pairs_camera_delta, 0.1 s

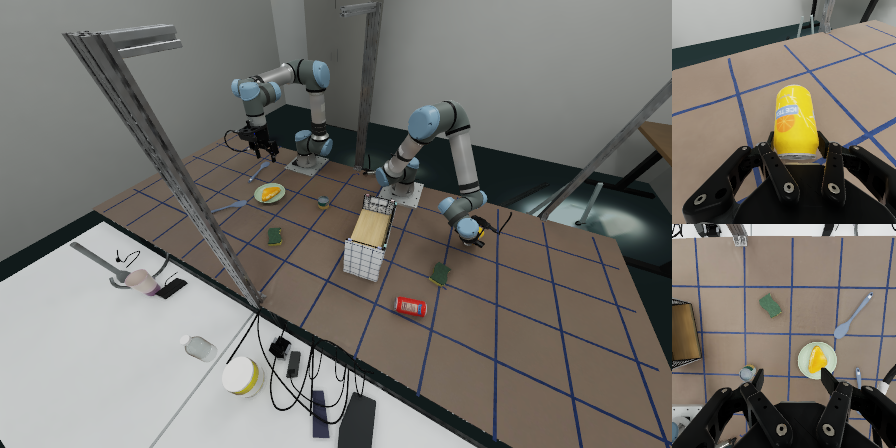R -340 -313 1082, 0 71 71, -91 -30 30, 88. L 696 77 1148, 54 16 83, 63 58 -52, 67. Camera 955, 1 -67 -74

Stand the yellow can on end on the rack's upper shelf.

L: position x=+1 y=-3 z=-4 rotation rx=-0.1 ry=+0.1 rz=+0.0 grip=-40
